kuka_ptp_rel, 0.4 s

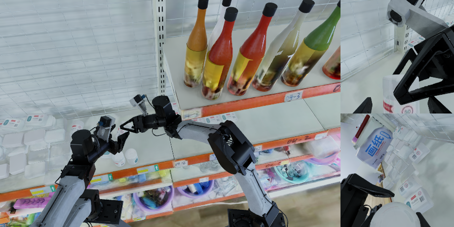R joints 49 133 92 21 -47 37, 305 226 143, -13 97 -22, 63 -9 -77, 49. L joints 2 43 13 8 27 7, 278 240 151, 83 -44 -34, -45 -89 5, 68. Camera -112 27 885, 55 2 -83, 7 -100 2

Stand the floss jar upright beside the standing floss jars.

R: PTP_REL {A1 -0.26, A2 -4.96, A3 -3.25, A4 -10.82, A5 6.40, A6 -19.53}
R: GRIP(4.6)
L: PTP_REL {A1 7.91, A2 -2.85, A3 9.37, A4 -22.83, A5 -2.41, A6 6.89}
L: GRIP(69.4)
